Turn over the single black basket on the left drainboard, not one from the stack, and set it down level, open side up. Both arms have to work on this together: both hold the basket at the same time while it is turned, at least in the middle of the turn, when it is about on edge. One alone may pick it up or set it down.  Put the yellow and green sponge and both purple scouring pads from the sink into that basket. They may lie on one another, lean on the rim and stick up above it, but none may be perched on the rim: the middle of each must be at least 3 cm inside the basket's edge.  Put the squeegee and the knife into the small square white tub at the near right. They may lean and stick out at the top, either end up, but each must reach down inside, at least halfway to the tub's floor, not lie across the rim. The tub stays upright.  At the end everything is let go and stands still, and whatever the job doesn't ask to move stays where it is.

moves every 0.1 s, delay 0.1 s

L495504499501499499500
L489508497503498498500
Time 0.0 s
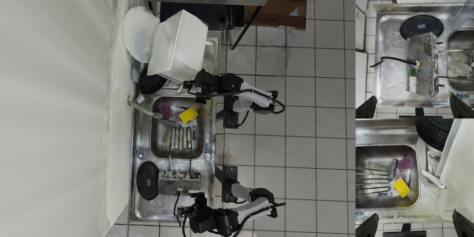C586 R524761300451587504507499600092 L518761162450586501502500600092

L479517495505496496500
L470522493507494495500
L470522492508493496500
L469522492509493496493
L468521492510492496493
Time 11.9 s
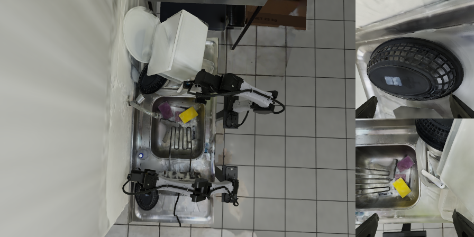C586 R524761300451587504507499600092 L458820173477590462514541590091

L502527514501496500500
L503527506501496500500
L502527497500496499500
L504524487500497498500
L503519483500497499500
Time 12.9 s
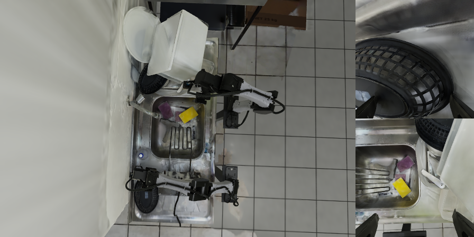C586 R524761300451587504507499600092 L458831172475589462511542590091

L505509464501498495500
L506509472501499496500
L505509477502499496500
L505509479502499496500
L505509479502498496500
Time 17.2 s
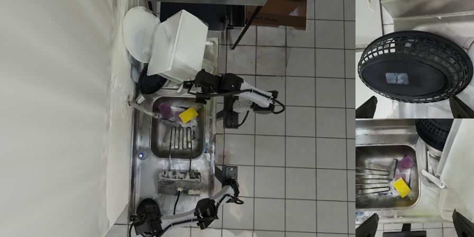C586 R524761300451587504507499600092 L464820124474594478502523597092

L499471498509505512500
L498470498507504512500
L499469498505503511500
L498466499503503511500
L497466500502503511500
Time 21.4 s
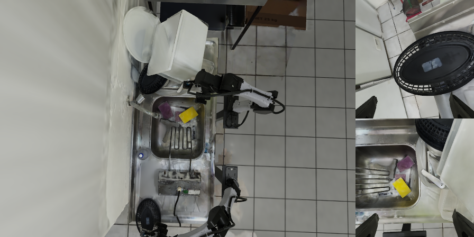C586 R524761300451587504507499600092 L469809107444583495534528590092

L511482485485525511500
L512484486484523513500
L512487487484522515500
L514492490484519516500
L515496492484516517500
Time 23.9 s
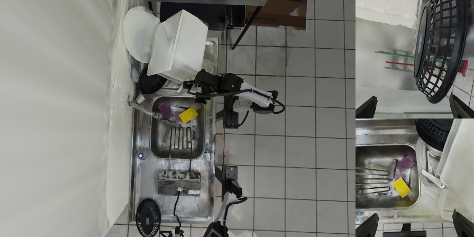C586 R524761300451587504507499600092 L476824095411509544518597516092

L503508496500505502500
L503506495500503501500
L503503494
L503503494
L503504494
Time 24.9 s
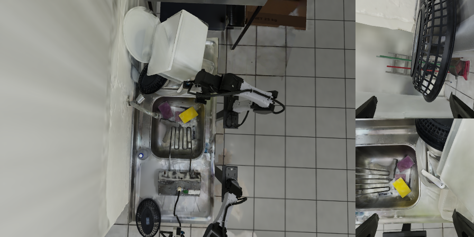C586 R524761300451587504507499600092 L477826094413507548516598515092

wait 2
L494502503
L489504506
L479504512
L471502517
L472491518504499498476
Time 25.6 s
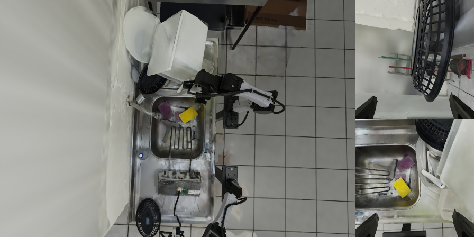C586 R524761300451587504507499600092 L475827094413506548513598512092

L479481514505499499476
R500499498500499502500 L486471509505498502467
R499498495500498504500 L488464509505498504477
R498495489500495509500 L486463512506498503471
R499493482500491513500 L482465516507498501481
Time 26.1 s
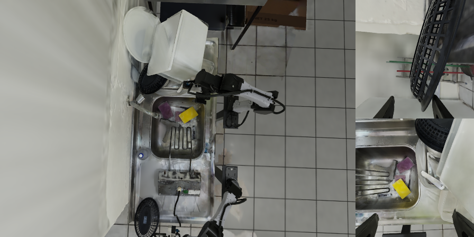C586 R523760300447585505507498600092 L468817098413500550504600508036

R499490475499488517495 L478465519503498500480
R500490471499485519495 L476460518498498501487
R499490469499484519494 L475453515492498503487
R499492468499483518500 L475448514486498506492
R499493468499483518500 L479445511484498508491
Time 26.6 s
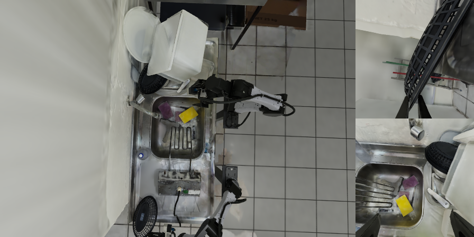C586 R522755293427568498495497600085 L462813104414502552512598515009

R499494468499483518500 L485443510484498509494
R500493468499483518495 L494437508488498508495
R500493468499483518495 L501432507491498507495
R500495470499484515495 L505428508496499506495
R500497473499486512500 L508428509500500506495
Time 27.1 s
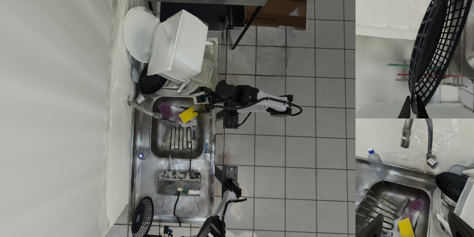C586 R520750282411543484479492597079 L459799106414505551509599507006

R501497475500487512500 L510432510504501503495
R501501482500490507500 L508450511505502501495
R501501483500491507500 L511451513507502500495
R498498481500490509500 L514447515508503500495
R499497478500489511500 L517440518510503500495
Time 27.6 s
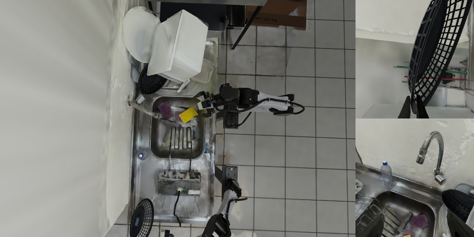C586 R520747276408528473469488594077 L461783108415500553506599510006

R500500483500491507500 L515451516508502499495
R500501483500491507494 L516460522512502497495
R497498481501490510494 L518466529513502497495
R497498478501489511500 L519465535517503495495
R499502483501492507500 L514469529514502495495
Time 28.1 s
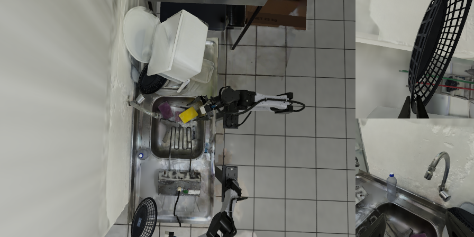C586 R518743270407512464463482591072 L466769114417494556505598518006

R498502482501492507500 L513470533514503496495
R496499481501491509500 L513473541514503497495
R495498478501490511500 L514475548517503496495
R496504483501492506500 L510476537514502497495
R494507483501492505494 L510473534514500498495
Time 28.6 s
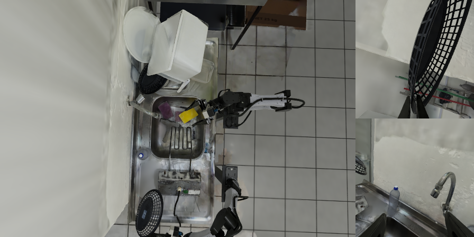C586 R516740264410497456458475587072 L471763127421490561511595530006

R493504482502491507494 L511474535515500498495
R492502478502490509500 L514473543516500499495
R494506483502492505500 L510474534513500500495
R495507482502492506500 L511474533513499500495
R495503481502492509500 L512475534515499500495
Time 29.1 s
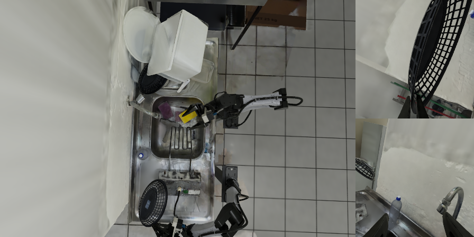C586 R513737258416485448454468583066 L475758141423485562517589543006

R493503478502490510500 L515473542516500501495
R494508483502492505500 L512475532513499501495
R494509483502492505495 L512476530513499501495
R494505481502492508495 L513476532514499500495
R494501478502491510500 L516475540516500500495
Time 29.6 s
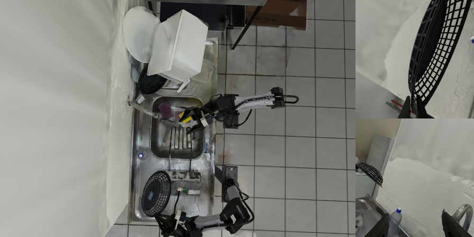C586 R510736252424474441452462579063 L479754153425479563521583552006

R495507483502493505500 L513476530513499501495
R495507483502492505500 L513477528514498501495
R496503481502492509500 L513480530515498500495
R494503478502491510500 L515480536516499499495
R495505483502493506500 L514480526513498501495
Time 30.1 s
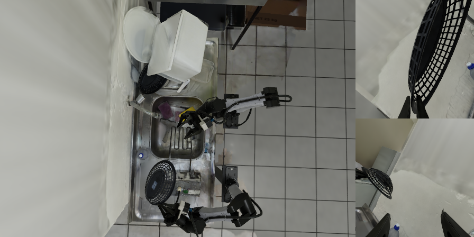C586 R508733246435463434451454574062 L483748168428472563525575561006

R496504485502493505495 L512481521513497501495
R498498486502494507495 L510485518513497500495
R498497485502494507500 L511486519512498500495
R498494487501495506500 L511486515511498500495
R500491489501495507500 L509487512510497500495
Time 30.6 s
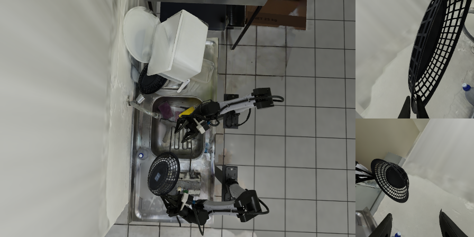C586 R505736241443459429450449570057 L486744179429466562527568568006

R500490491501496506500 L508489510509497500495
R500492493501497504500 L508491506507497500495
R501493493500497504500 L508492505507497500495
R501492493500497505500 L508492506507498500495
R500493492500497505500 L509492508507498500495
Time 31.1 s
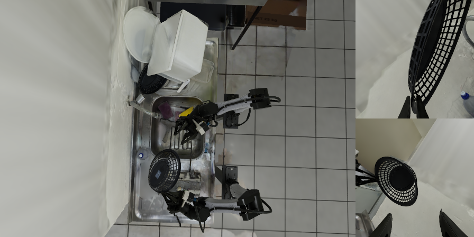C586 R505735240446457427450447568057 L487742182429464560527565571006

R499493492500497505500 L509492508507498500495
R500492493500497504500 L509493506506498501495
R500493494501498503500 L508493503505497501495
R502493495500498503500 L507495501505497500495
R502494496 L507494501504498501495
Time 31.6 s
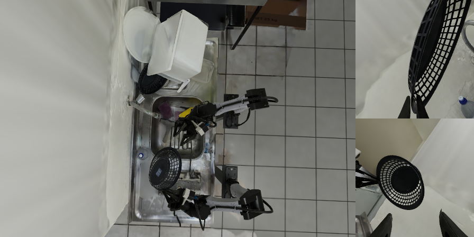C586 R505734238449455426451445567057 L488742184429463560528563573006

R501494496 L507494501504498501495
R500495496 L507495501504498501495
R501496497 L506495501503498501495
R501497498 L504496500502498501495
L501498499
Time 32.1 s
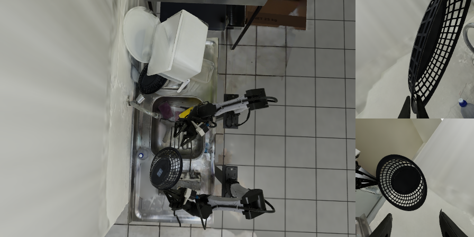C586 R505733237451454426451444567057 L489740185428461557526561575006

hold
hold
hold
hold
R499497499502500501500
R497495498503500502500
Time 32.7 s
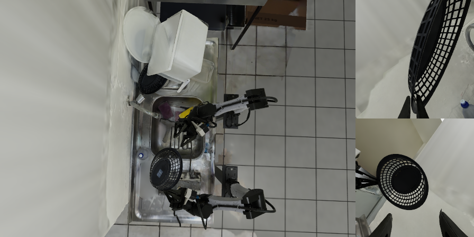C586 R505732237451454426451444567057 L489740184428460556525561575006

R494489496507500506500
R491486494510500508500
R489480491513499512500
R488477489515499515500
R490482487512500512500
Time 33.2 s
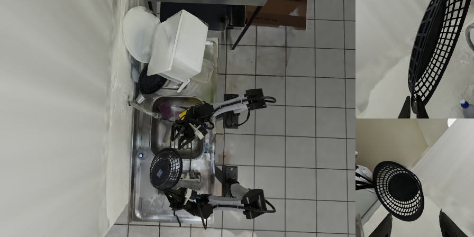C586 R501724233458458419456432558057 L489740184428460556525561575006

R492490487508500508500
R493495490505501505500
R494497489503501502500
R494498492
R495498495501501501500
